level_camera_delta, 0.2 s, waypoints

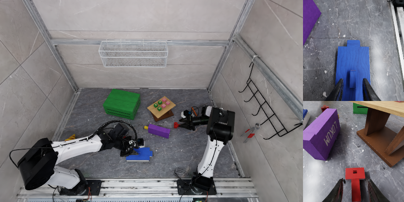R 211 831 511, -85 50 15, 17 -1 99, 37. L -77 805 310, 63 78 1, 0 1 -100, 29. Camera 877, 1 76 65, 100 -1 0

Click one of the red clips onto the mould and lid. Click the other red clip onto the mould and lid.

R500500500500500500499 L503497500499500499501
